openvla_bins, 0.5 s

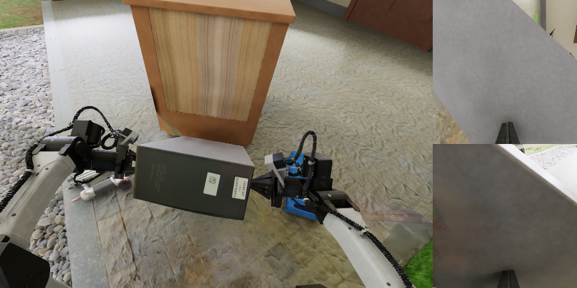R 96 117 555, -98 -5 21, 20 -61 77, 0. L -206 64 577, 89 14 42, 43 -51 -75, 0. Camera 789, 6 -64 -77

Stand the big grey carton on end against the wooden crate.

136 78 149 81 136 154 0 135 81 151 93 109 103 0
